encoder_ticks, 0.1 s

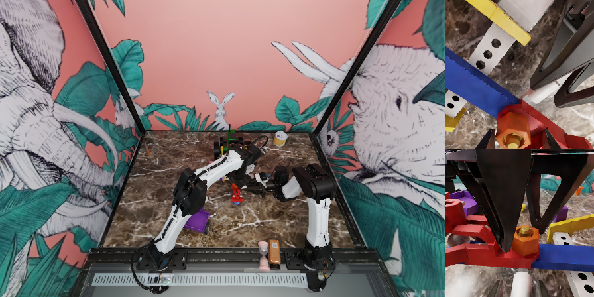R joints 14 125 41 65 -79 -22, 308 -60 58, -5 100 -6, 100 6 3, 27. L joints -47 129 118 -78 -2 1, 308 -13 90, 3 1 -100, -74 -68 -3, 39. Camera -118 71 880, 63 -2 -77, 0 -100 2
2205,3475,2517,2783,1147,1802,27,1519,3517,3394,1158,2021,2057,39

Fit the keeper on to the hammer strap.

2203,3475,2513,2786,1162,1814,27,1527,3524,3401,1158,2038,1982,39
